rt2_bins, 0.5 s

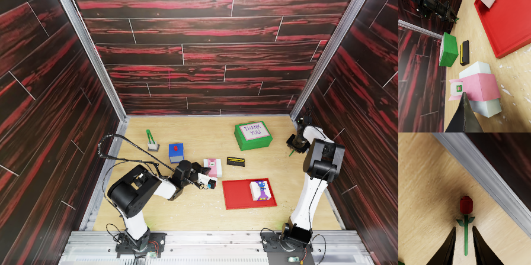R 460 -488 14, 19 -19 -96, -71 -70 0, 31. L 309 11 68, 55 -75 -38, -49 8 -87, 0. Camera -123 50 883, 64 1 -77, 0 -100 -1

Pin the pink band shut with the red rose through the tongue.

0 128 128 128 128 128 128 172 128 128 128 128 128 128 255
